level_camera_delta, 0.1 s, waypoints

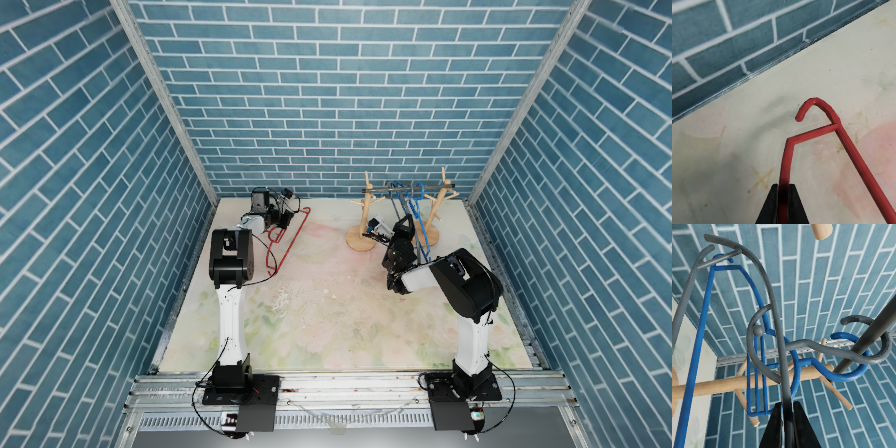R 256 685 593, 41 -13 90, 0 -99 -15, 6. L -169 838 736, 49 59 64, 80 0 -60, 7. Camera 892, 1 77 64, 100 -2 0

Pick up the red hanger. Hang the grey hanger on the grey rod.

R499501500500500500527 L502496493500500500493
